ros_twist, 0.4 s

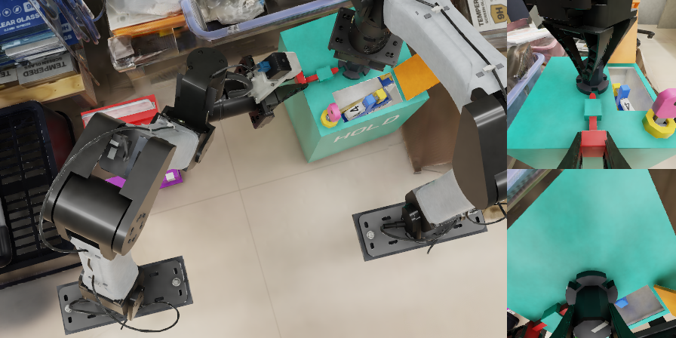R 275 -202 274, -1 0 -100, -51 -86 1, 30. L 264 -103 259, 11 -95 -29, -99 -11 0, 20. Camera -8 36 1157, 16 -4 -99, -23 -97 0

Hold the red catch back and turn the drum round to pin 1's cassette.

right_twist: {linear: {x: 0.000, y: 0.000, z: 0.000}, angular: {x: 0.00, y: 0.01, z: 1.64}}
right_gripper: {position: 0.000}
left_twist: {linear: {x: 0.000, y: -0.001, z: 0.000}, angular: {x: 0.00, y: 0.00, z: 0.00}}
left_gripper: {position: 0.000}
